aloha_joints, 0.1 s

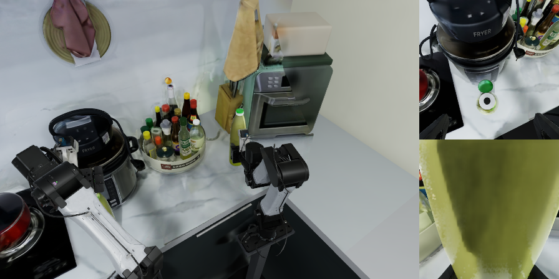R joints -12 81 12 58 0 0, 355 -328 134, 96 -21 -19, -21 -98 -1, 55. L joints 28 61 96 -87 31 33, 213 266 373, 71 -19 -68, -26 -96 0, 94. Camera -370 167 973, 65 -32 -68, -44 -90 0
[0.494, 1.069, 1.682, -1.519, 0.535, 0.570, 0.99, -0.216, 1.407, 0.215, 1.004, -0.006, -0.004, 0.59]

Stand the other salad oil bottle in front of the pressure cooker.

[0.494, 1.069, 1.682, -1.519, 0.535, 0.570, 1.00, -0.216, 1.389, 0.228, 1.054, -0.007, -0.005, 0.15]
